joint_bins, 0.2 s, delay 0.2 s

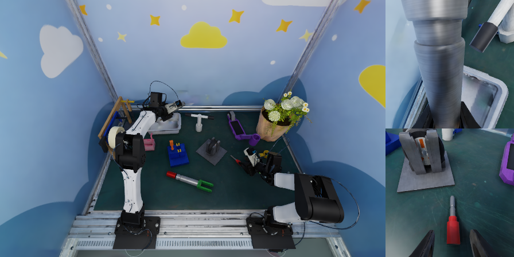R joints -7 82 19 21 -38 -29, 311 -238 55, 66 54 -52, 63 -78 0, 42. L joints -7 125 110 -27 14 58, 589 189 182, 70 -32 -63, -71 -43 -56, 31. Camera -142 54 870, 65 0 -76, 0 -100 0

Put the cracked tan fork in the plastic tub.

128 128 128 128 128 128 115 130 145 149 118 115 143 0
